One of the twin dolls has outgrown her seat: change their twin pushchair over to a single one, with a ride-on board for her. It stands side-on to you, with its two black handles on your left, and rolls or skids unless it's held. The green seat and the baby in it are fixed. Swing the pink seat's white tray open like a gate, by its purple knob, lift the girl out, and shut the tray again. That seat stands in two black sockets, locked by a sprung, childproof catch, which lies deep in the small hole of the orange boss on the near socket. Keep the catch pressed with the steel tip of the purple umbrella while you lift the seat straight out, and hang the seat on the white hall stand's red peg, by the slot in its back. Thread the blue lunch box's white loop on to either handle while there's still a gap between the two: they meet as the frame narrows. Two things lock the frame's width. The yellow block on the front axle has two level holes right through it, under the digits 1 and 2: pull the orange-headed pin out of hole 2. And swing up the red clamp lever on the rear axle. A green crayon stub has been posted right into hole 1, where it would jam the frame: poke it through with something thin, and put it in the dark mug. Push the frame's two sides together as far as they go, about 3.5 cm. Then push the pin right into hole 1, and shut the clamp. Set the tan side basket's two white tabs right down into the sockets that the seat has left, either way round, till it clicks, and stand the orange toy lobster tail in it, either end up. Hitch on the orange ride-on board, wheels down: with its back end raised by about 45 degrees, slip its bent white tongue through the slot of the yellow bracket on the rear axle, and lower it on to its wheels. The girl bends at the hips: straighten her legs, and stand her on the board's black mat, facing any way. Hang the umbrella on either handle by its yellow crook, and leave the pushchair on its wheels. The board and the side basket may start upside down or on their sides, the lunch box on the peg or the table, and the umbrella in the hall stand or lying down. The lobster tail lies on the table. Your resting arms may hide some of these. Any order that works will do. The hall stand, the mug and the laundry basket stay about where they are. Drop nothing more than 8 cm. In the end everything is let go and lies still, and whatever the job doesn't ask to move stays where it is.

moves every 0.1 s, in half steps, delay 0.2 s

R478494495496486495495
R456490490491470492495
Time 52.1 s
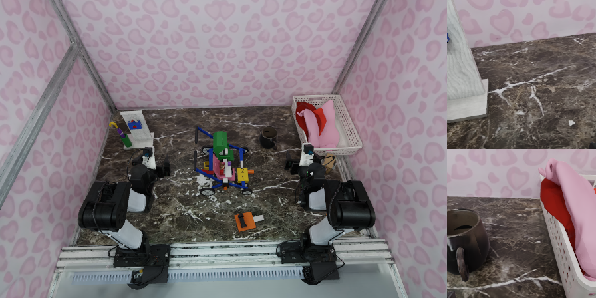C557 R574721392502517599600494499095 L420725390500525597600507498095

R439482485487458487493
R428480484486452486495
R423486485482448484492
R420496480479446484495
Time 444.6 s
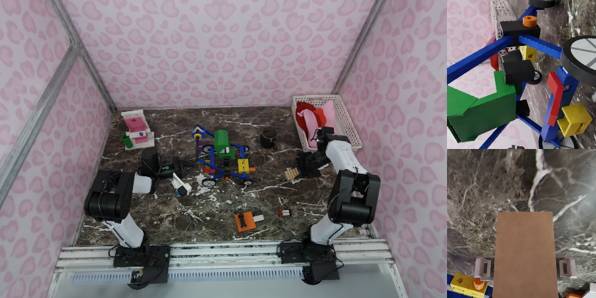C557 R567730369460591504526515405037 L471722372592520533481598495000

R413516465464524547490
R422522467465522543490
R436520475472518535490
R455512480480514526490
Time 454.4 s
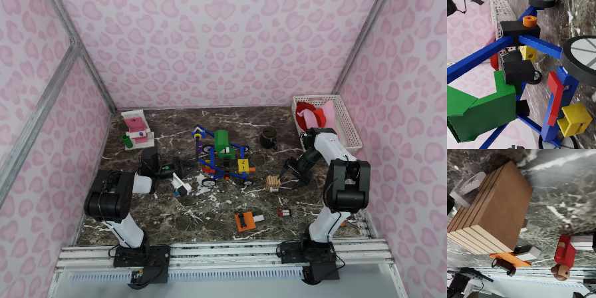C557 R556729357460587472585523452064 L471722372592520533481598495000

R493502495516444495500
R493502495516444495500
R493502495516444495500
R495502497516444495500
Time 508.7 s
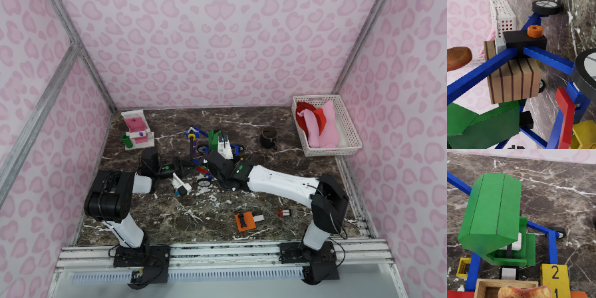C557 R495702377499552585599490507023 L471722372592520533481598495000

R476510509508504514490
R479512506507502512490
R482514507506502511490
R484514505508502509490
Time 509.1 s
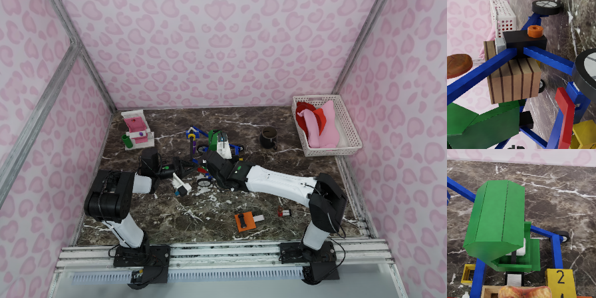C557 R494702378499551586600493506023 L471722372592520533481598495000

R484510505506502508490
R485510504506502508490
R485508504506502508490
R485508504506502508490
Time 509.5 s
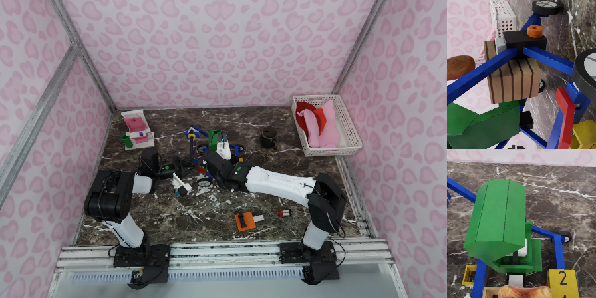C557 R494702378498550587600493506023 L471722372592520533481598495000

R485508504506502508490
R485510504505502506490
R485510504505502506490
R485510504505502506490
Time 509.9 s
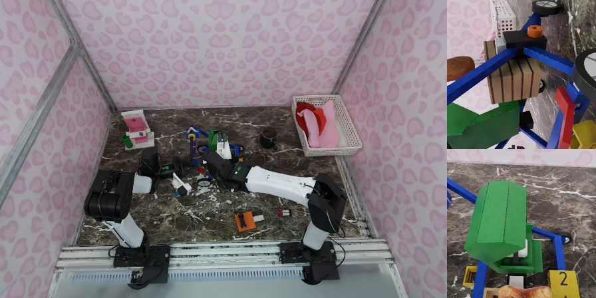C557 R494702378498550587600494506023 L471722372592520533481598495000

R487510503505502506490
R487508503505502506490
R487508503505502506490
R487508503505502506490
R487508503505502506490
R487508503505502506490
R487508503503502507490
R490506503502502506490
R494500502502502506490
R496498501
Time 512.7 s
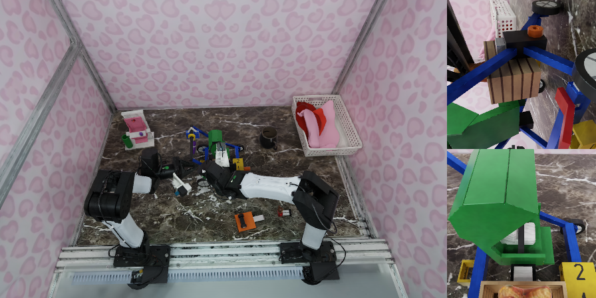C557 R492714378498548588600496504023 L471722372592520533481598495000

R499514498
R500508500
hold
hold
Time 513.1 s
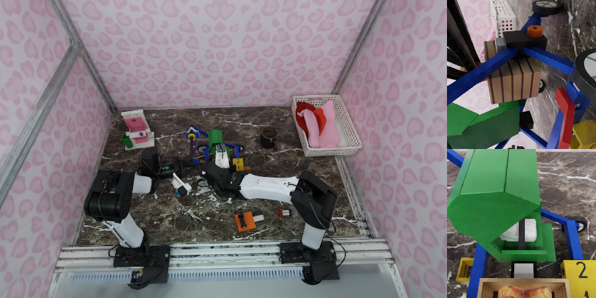C557 R492716378498548588600496504023 L471722372592520533481598495000

hold
R500504500
R500508500
R500506500500498500522
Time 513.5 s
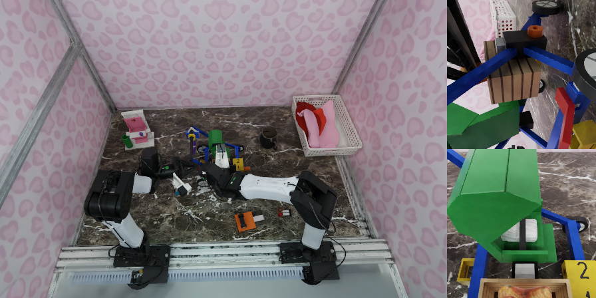C557 R492716378498548588600497504023 L471722372592520533481598495000

R500506500500498500522
R500502500500500500519
hold
hold
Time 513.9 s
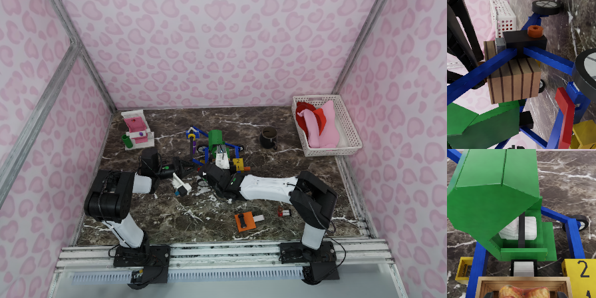C557 R492717378498548588600497504043 L471722372592520533481598495000

hold
R499488483
R501480466
R501476463
R508468465
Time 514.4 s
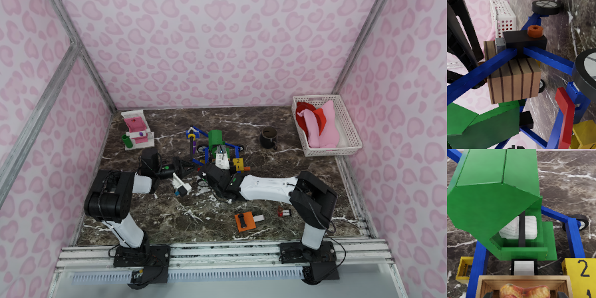C557 R492717377498548588600497505044 L471722372592520533481598495000

R513462472
R513460474
R511464478
R510468484
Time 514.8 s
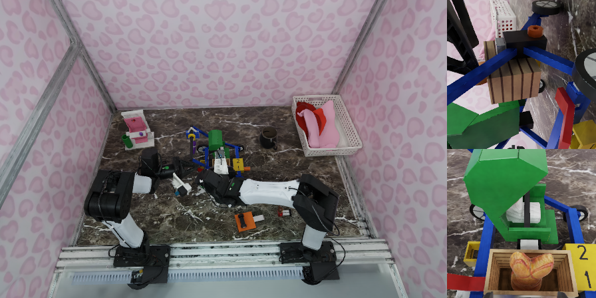C557 R491716371497548587600496506044 L471722372592520533481598495000

R509466485
R507464484
R506464485
R504464489
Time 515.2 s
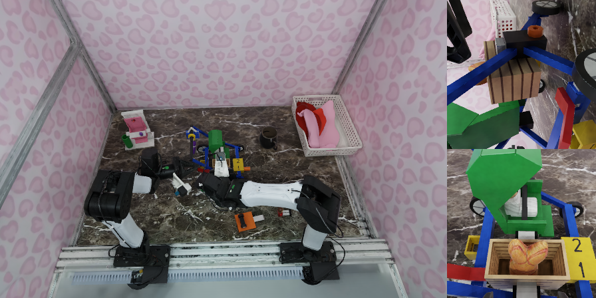C557 R492715368498549587600495505044 L471722372592520533481598495000

R507464492
R503464495
R503466497
R502466499504500505500
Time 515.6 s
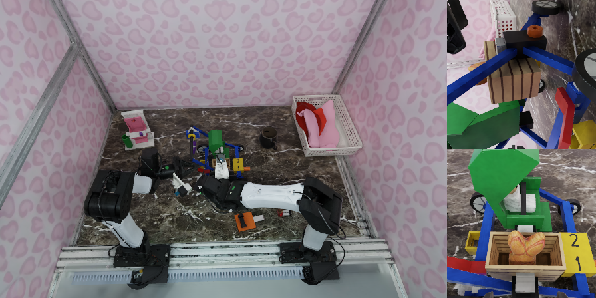C557 R492715366498549587600494505044 L471722372592520533481598495000

R501466502504500505500
R500466500502500506500
R500468500502500506500
R500468500502500506500
R500468500502500506500
R500468500502500506500
R500468500502500506500
R498470501
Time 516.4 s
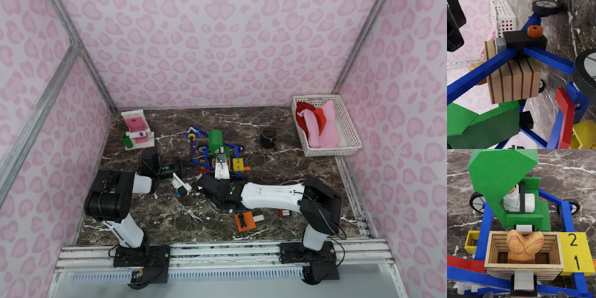C557 R493714366499549587600494505044 L471722372592520533481598495000

R498480501
R500494500
hold
R502504499
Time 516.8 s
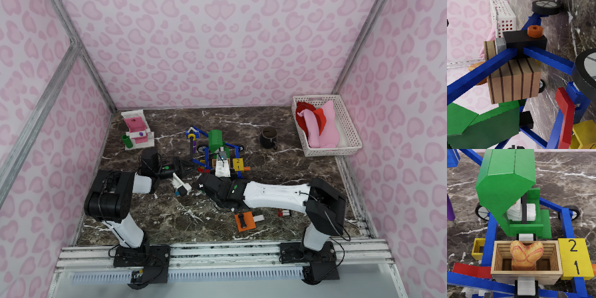C557 R492710366497548588600498505044 L471722372592520533481598495000

hold
hold
R510508490497486493500
R518516478492470486500
R525524467487458480508
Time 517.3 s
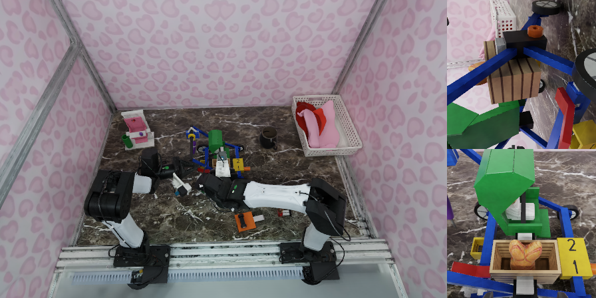C557 R493710366497548588600497505044 L471722372592520533481598495000

R522530464482450478508
R514534463482446478508
R515540462481444477505
R515542462481444477507
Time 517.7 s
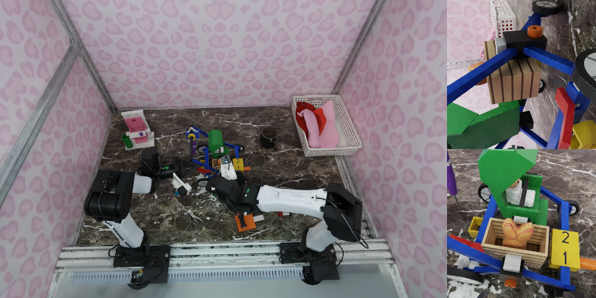C557 R498711360485553583596489525053 L471722372592520533481598495000

R514542460481442477500
R515542457480442475506
R516544453480440475500
R518546452479440474506
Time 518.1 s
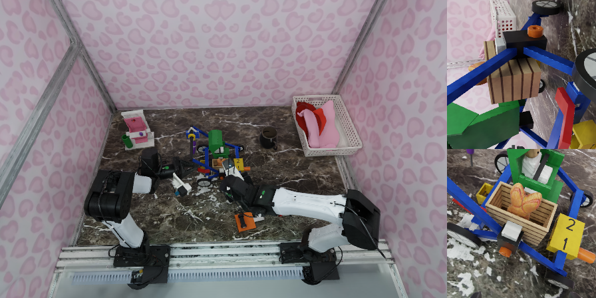C557 R501714356474560575588483544061 L471722372592520533481598495000

R523550448477440472500
R524550447477440472506
R526552443477438472500
R528552442477438472506
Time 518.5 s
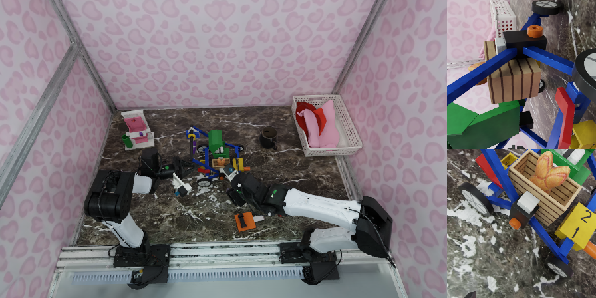C557 R505717350463570561570478568069 L471722372592520533481598495000

R528552442476438473505
R529550441476438473507
R531550439476438473500
R531548436476438476506
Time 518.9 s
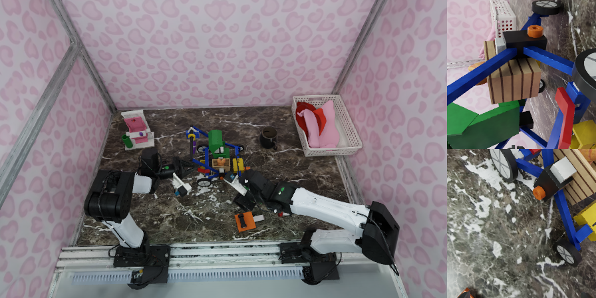C557 R509721345459578548551476582076 L471722372592520533481598495000

R531544436476438476500
R531540436474438477506
R528538436474438477500
R528534439474440480506
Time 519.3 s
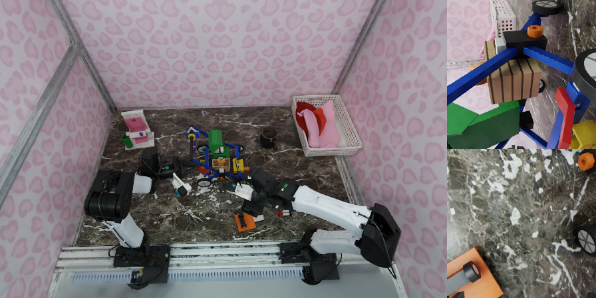C557 R514726339461586531526478594084 L471722372592520533481598495000

R526532440474440480500
R524530444475444482505
R521528447475448484500
R516522456478460489500
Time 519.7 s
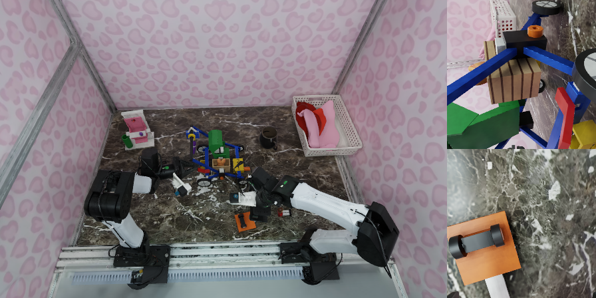C557 R519731332466593514499484599091 L471722372592520533481598495000

R508522465482472494500
R500520472483480498500
R497524474484486500500
R496526475484488500500
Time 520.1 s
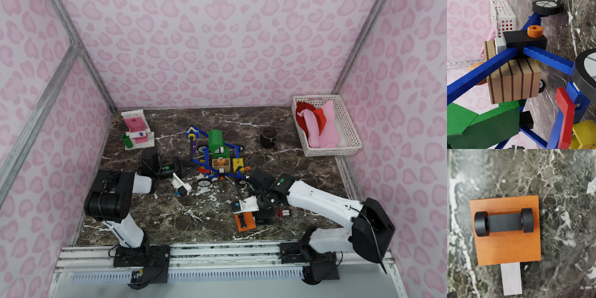C557 R522734328472596504481490598093 L471722372592520533481598495000

R496526475486490501500
R494528477486492501500
R496530475487494503500
R497528474486494501500
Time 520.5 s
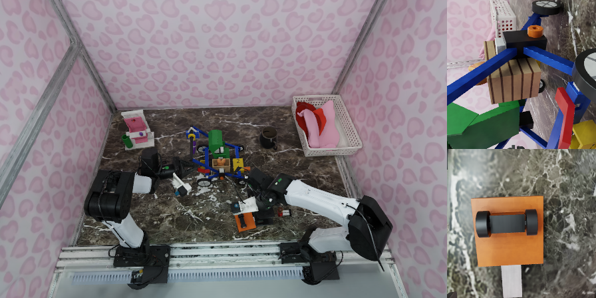C557 R521735328473596503478491597093 L471722372592520533481598495000

R499524473486494501500
R498520476486494501500
R498520476486494501500
R500520474486494501500
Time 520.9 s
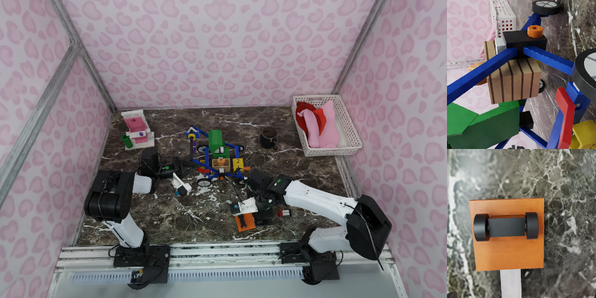C557 R521736328473596503478490597093 L471722372592520533481598495000

R500520474486494501500
R500520474486494501500
R501520473484494500500
R501520473484494500500
R501520473484494500500
R501520473486494501500
R501518473486496501500
R502516478487496500500
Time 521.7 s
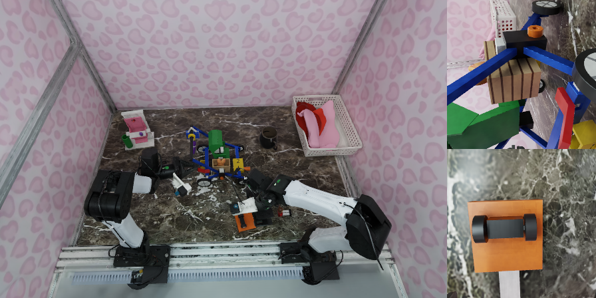C557 R521737328472596503478491597093 L471722372592520533481598495000

R501512482488496502500
R499510483488496502500
R499510483490496500500
R500510484490496500500
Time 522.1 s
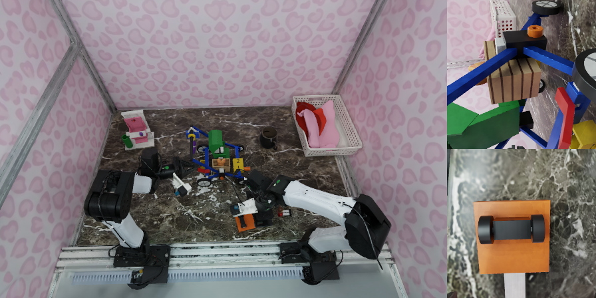C557 R521738327472596501477492597093 L471722372592520533481598495000

R500510484490496500500
R500510484490498500500
R500510484491498502500
R500508484491498502500
R500508484491498502500
R500508484491498502500
R500508484491498502500
R500510484491498502500
R502508486493498501500
R500506490494498499500
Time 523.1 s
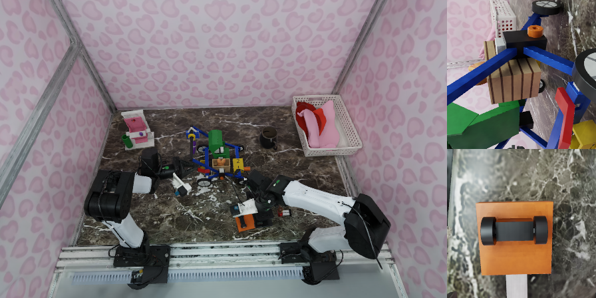C557 R521738326472596499477494597093 L471722372592520533481598495000

R499504493
R499504493
R495518494
R491532492
R488540492496498501500
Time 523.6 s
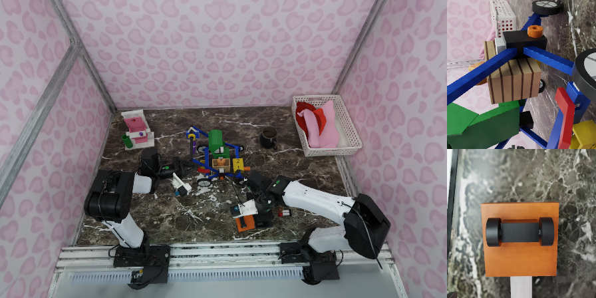C557 R521738325472596499477495597093 L471722372592520533481598495000

R487540493
R485534497
R483530498
R487522497
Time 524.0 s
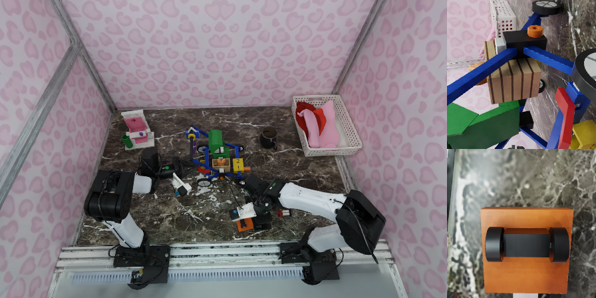C557 R520744324473596497475496597093 L471722372592520533481598495000

R489520499
R490520498
R493520495
R495520494
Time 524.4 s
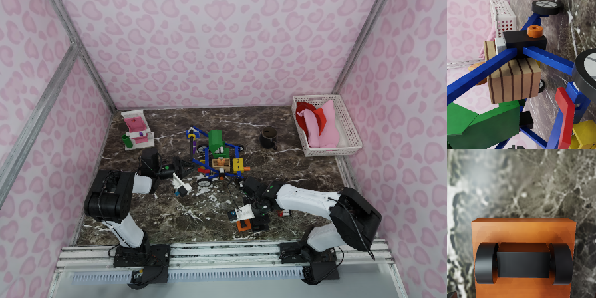C557 R519748324472596498475495597093 L471722372592520533481598495000

R493518495
R495516497
R496512495
R499508496
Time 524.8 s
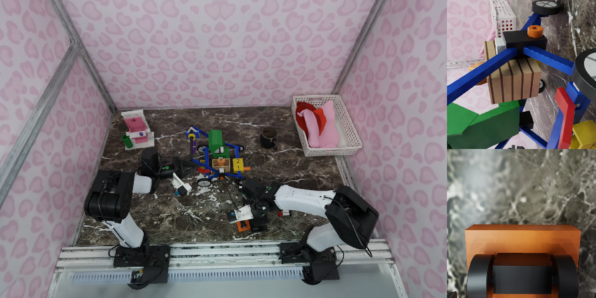C557 R518750324472596498475495597093 L471722372592520533481598495000

R501508494
R501508494
R502508493
R501506494
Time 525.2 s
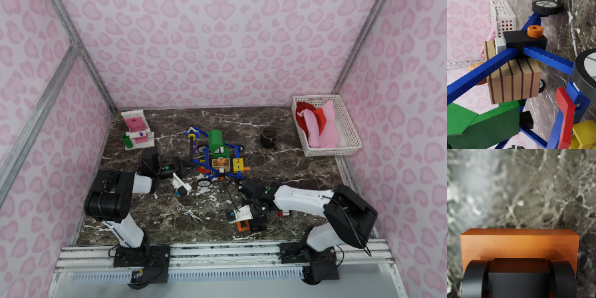C557 R518750324471596498475494597093 L471722372592520533481598495000

R502506493
R502506493
R502506493
R502506493
R502506493
R502506493
R501504494
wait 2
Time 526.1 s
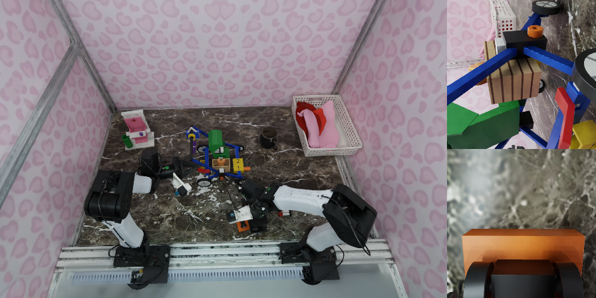C557 R518751324472596497475496597093 L471722372592520533481598495000

hold
hold
R500500500500500500460 L486496496485496497514
R500500500500500500460 L474492493469492494507
R500478500500500500460 L463488489456488490507
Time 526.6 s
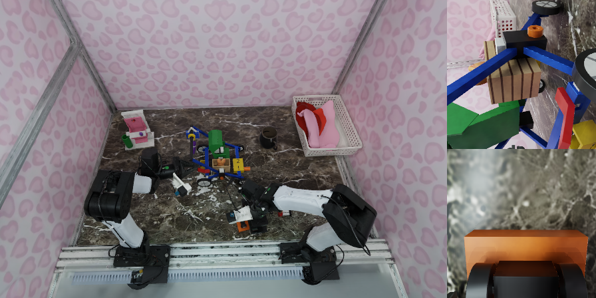C557 R518751324472596497475496597084 L471722372592520533481598494001

R500454500500500500460 L459482487450486489500
R485434510513500503460 L461484483446488487508
R466418522526502507460 L462484482445488486505
R452430533540506509490 L464486480442488485506
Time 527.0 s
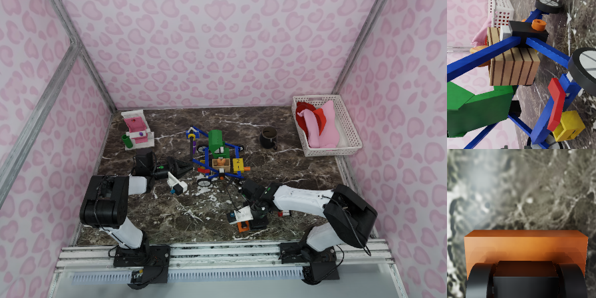C557 R518749323473596496475497597068 L465721372590524536485596476010

R451450542546510506490 L464486478441488484500
R451462550552514507490 L468484479441488484505
R441462560557516510490 L470484478442488482500
R432458568561516515490 L474482480442488482500
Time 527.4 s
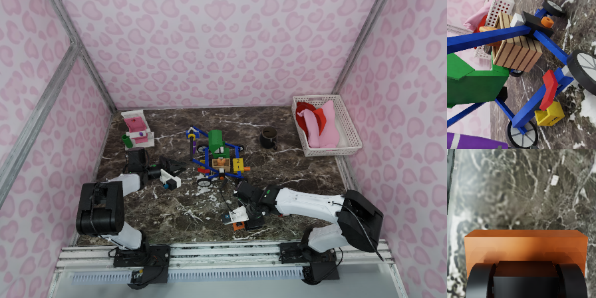C557 R512742323470595509473483595068 L458719372588528538493587452018

R428456571563518518490 L477480480442488482500
R425452573565518520490 L479478484442486482505
R424446574566518521490 L482476484442486482505
R424442574566518521490 L486478486441484481505
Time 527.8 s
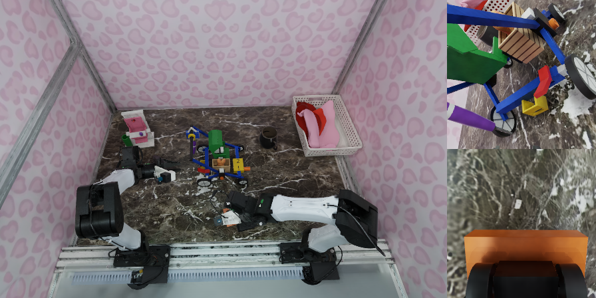C557 R505741327469590531476461589068 L453718372587533537502572431021

R422438573567518523490 L488476489442484482500
R421432571568518524490 L491478492442482482500
R420430570567516526490 L492478496442482482500
R422426568567516526490 L494480499442480485505
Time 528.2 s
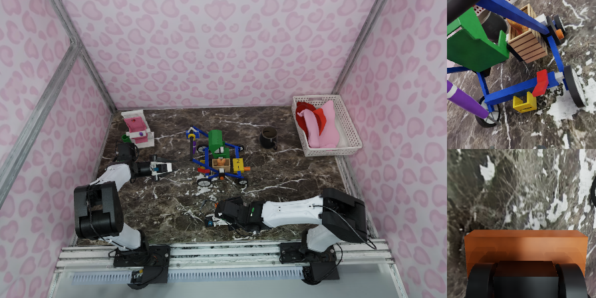C557 R496740333467578554479439576068 L450715372587536535512552415027

R420422567568516527490 L495482504442478485505
R421420564570516526490 L497486505440478486500
R422418560570516526490 L498490507440478486500
R425414560568516527490 L495492507440478486500
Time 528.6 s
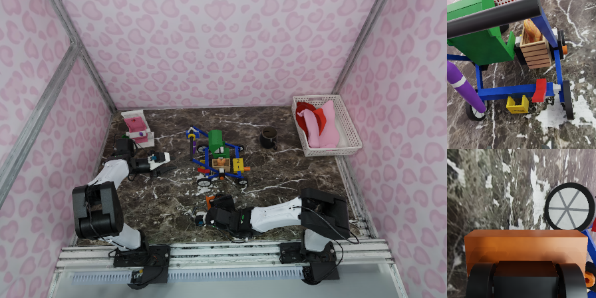C557 R487739340466560572484420558068 L449713374586539533523528407031

R427410556569516529490 L494496505440478486500
R432408552565516530490 L490498503439478488500
R438408547561516531490 L490500503442478488500
R450408540552516530490 L483502501442478488500
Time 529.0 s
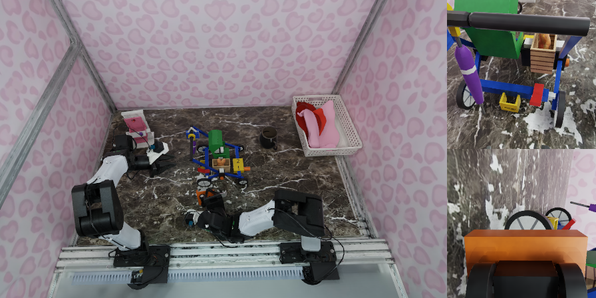C557 R477737346464537586487407534068 L448712376585542532534502406031

R461412534545516528490 L479506499442476488500
R476420527534516526490 L472510497442476488500
R486430524527516524490 L469512494442476488500
R495440519518514522490 L464516490442478488500
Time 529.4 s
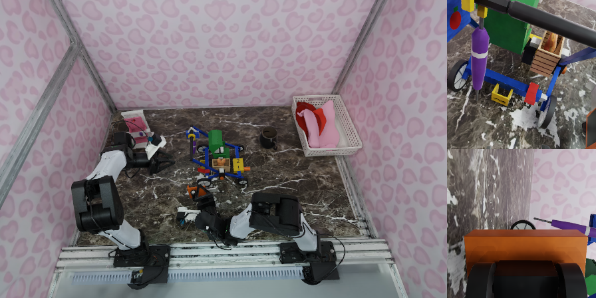C557 R469733350463515592491401513068 L445713377584545529543476413031

R501450517512514518490 L461518490443478490500
R504458515508512517490 L459520487443478490500
R504462515507512515490 L458520483443478490500
R504466515506512513490 L459520481443478490500
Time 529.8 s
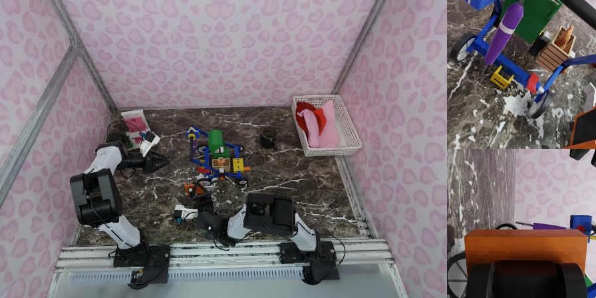C557 R467730351463508593495400506068 L439716377584548527551453428031

R504468512506512513490 L461520480444478488500
R504468512506512513490 L467516481444478488500
R504468512506512513490 L471514483444478488500
R504468515504512515490 L476510483443478490500
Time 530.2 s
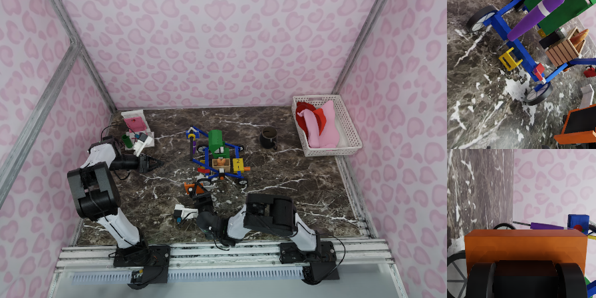C557 R467729351464507593495400506068 L431721375583551524556433451031

R504470515504512515490 L482508484443478490500
R503470513504510515490 L486506483442476488500
R503470513504510515490 L490504485442476488500
R503470513504510515490 L495502484442476488500
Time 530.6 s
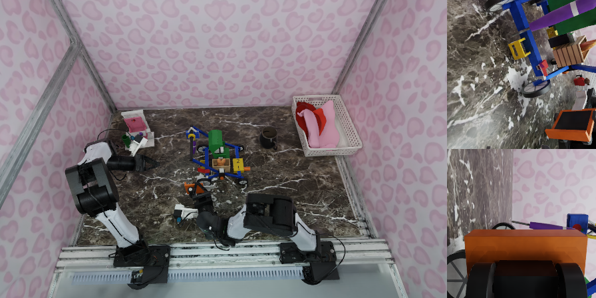C557 R467729351464507593495400505068 L428723374582553521557422475031

R503470513504510515490 L499498486442474488500
R504470512504510515490 L503496487440474489500
R504470512504510515490 L506494488440474489500
R503474510504510512490 L511492488440474489500
